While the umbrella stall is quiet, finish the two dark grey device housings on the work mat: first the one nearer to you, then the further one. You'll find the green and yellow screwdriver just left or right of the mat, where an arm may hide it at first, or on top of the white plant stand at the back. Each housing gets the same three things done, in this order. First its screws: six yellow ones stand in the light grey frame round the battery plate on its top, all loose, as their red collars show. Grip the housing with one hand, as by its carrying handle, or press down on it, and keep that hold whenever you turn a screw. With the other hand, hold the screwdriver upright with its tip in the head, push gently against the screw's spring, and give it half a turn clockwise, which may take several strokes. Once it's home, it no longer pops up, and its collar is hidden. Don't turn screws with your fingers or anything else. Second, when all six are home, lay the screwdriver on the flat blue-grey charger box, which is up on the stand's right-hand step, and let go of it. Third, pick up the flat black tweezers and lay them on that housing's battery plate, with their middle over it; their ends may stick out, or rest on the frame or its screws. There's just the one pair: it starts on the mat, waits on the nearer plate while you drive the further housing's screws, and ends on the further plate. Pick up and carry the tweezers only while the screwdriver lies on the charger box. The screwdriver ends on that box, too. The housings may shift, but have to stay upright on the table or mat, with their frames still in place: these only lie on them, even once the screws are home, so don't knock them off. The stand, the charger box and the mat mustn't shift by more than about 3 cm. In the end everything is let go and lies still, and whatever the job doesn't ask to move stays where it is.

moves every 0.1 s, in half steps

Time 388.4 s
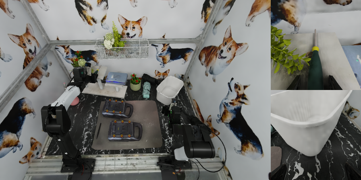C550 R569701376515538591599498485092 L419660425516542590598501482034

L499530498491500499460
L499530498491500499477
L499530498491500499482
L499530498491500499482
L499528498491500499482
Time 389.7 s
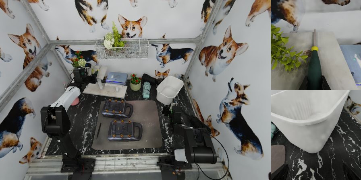C550 R568700375512542590599505485086 L421660423516542589598500482019

R491478492491500530493 L551434456508498480490
R488482483485500538493 L565434462507498468490
R490482482486502534500 L557434467507498468490
R483470487486502540493 L567436466505498463490
R477472487481500544493 L572438464502498455490
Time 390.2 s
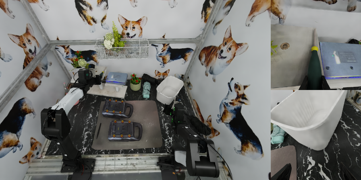C550 R567696372504549587596523483075 L432660418522544587597485483019

R482480489483500537500 L557440469505498463490
R477468495483500537493 L566442464502500461490
R470464497480500542493 L570442463499500458490
R475466500482500535500 L558442464501500464490
R471454509483500537494 L567436459500502460490
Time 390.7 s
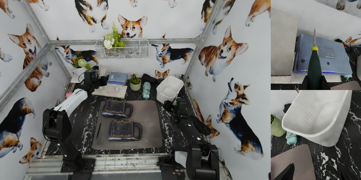C550 R562688373492556582589541480066 L445662414531547583592464486019

R466454511477500539494 L570432456499500458490
R469460514479500534500 L561428461502500461490
R464458518478500536493 L569428454500502460490
R459462517472500538493 L571430452497502459490
R459464517476498535500 L559432456498500463490
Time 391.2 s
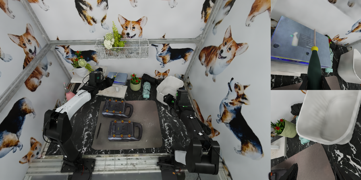C550 R557678378481562576578556474056 L458662408541548577583445491019

R453454517476498535494 L568430451496502461490
R449454512472498536494 L569430448495502459490
R453458511473498534500 L562430451497500463490
R450454508473498534500 L567430447494502462490
R448456500469498535500 L569430446491502461490
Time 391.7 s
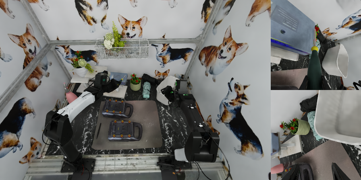C550 R550667383469565569567567467051 L472661400550549571571430498019

R449460500471498533500 L561430449493502465490
R448456496469498533500 L567428447490502463490
R444456491465500534500 L569426446490500461490
R448458489468500531500 L564422450492500463490
R444458484466500532500 L567418449490500463490
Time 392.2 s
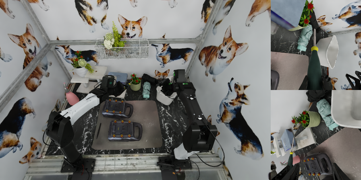C550 R541656385456567559554573457051 L485663391559552562560421510019

R445460478462500531500 L570416450488500462490
R447462479463500529500 L565414454490500463490
R443478485466500526500 L569416453488502464490
R443498485468500523500 L567426453486502464490
R442508489469500521500 L564432456485500467490
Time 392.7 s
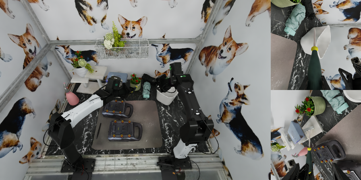C550 R531649385446569548543572445051 L498659382567551554547415522019

R458508495478500516500 L549438469491500473490
R477502495487500511500 L540446474493500477490
R490498495492502507500 L533448479494498481490
R494496496495500504500 L533448479496500480490
R494496496 L535446478498500482490
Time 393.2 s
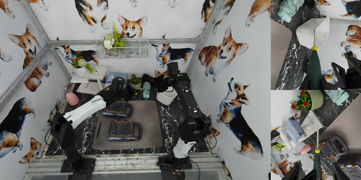C550 R527650384443570544539570440051 L505658377571551548541414531019

R494494496 L530448482501500483490
R495496497 L525448486501500483490
R496500499 L523446486503500484490
R496504499 L521446487503500484490
L523444486503500484490
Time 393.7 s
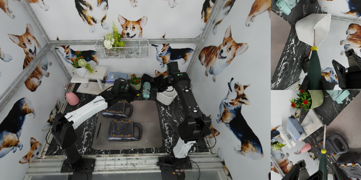C550 R527649384442570543539569439051 L509658374573552545538415536019

L522446489504500486490
L517446493506500486490
L511448494508500487490
L508448498511500488490
L508448498511502488490
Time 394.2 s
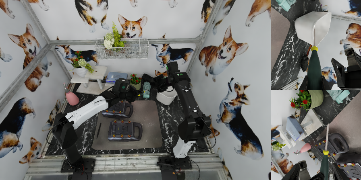C550 R526649384442570543539569439051 L510658373573552544537415538019

L508448498511502488490
L508448498511502488490
L506448498511500490490
L506452498511500490490
L503458497510500493490
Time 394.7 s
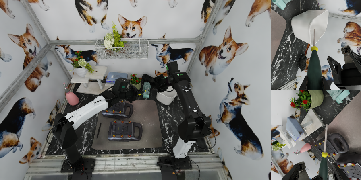C550 R526649384442570543539569439051 L512655373575549545535413536019

L499468498506500494490
L496476499505500496490
L496482499
L496492499
hold
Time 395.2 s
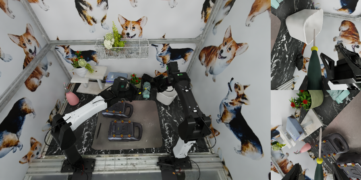C550 R526649384442570543539569439051 L512651373576545546532411533019

L499506503
L499506503
L498506501
L498506501
L500506500
L500506500
L500506500
L500506500
L500506500
L500506500
L500506500
R496516506496498501500 L500506500
R489532512490498501500 L500506500
R480544517488496502488 L500506500
R473550519485494501488 L500506500
R473540515490494501494 L500506500
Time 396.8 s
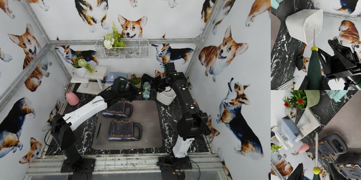C550 R524655386442572538540566436040 L512651373576545546532411533019

R478526511494494502492 L500506500
R482514510496496501492 L500504500
R484514509496496501495 L500504500
R484518509494496502500 L500504500
R487516506494496502500 L500504500
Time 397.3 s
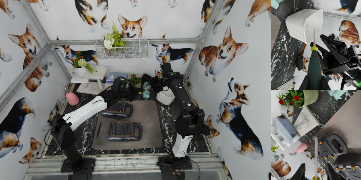C550 R521659387441573534542564436033 L512651373576545546533411533019

R488514508494496502500 L500504500
R485514507 L500504500
R489512504 L500504500
R492512501
R496510501
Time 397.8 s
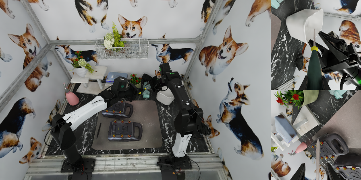C550 R520660388441573533543564436033 L512651373576545546533412533019

R496510501496498501467
R496510501496498501467
R496510501496498501487
R496506501
hold
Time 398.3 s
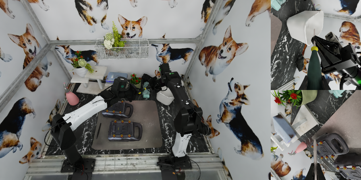C550 R519661388440573532542563435004 L511651373575546547533412534019

hold
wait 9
L502500499499502498528
L504498499499500498528
L502500499499500498522
L494506508499494503500
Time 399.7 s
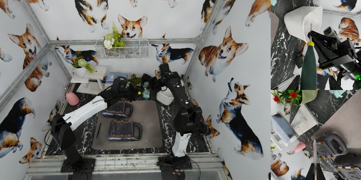C550 R519661389440574531544563436004 L512650372578544544532411532046

R502494499 L492508509499492504500
R502496499 L492508509499492504500
R502494499 L495512512500482506500
R502496499 L501516515503470510500
R502496499 L505518515504462511500
